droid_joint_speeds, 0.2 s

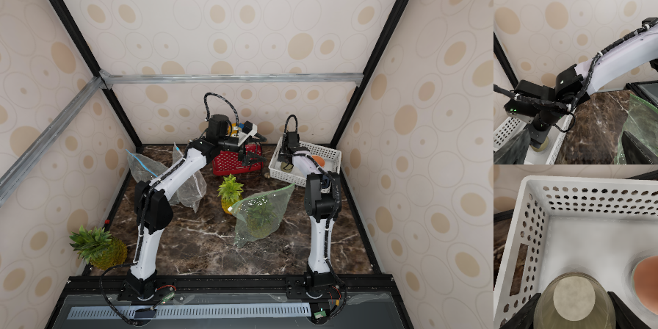R joints 7 125 102 -29 14 19, 564 -285 96, 59 -16 -79, -29 -96 -2, 66. L joints -32 126 122 -16 60 21, 408 -122 326, -6 -98 -17, -99 8 -9, 92. Camera -128 -53 883, 64 -1 -77, -1 -100 1

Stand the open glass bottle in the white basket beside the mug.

[-0.01, 0.01, 0.03, -0.03, -0.02, -0.02, 0.52, 0.00, 0.01, 0.01, 0.00, 0.00, 0.00, 0.00]
